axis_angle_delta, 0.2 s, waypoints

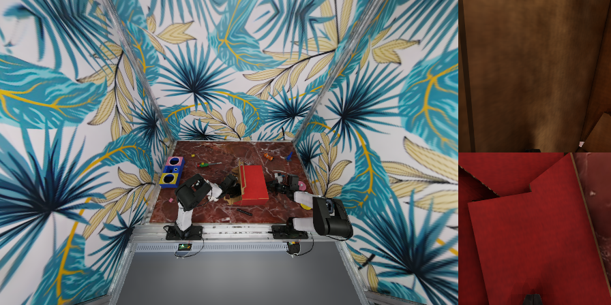R 273 -194 73, 47 76 -46, -24 -39 -89, 0. L 240 -55 13, 11 -78 -62, 9 -61 78, 0. Camera -105 62 890, 63 -2 -78, -1 -100 2

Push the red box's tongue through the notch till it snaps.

right position: -0.4 1.4 0.5; rotation: 0.64 -0.41 0.65 2.9
left position: -0.3 0.7 -1.1; rotation: 0.75 0.59 0.29 3.5
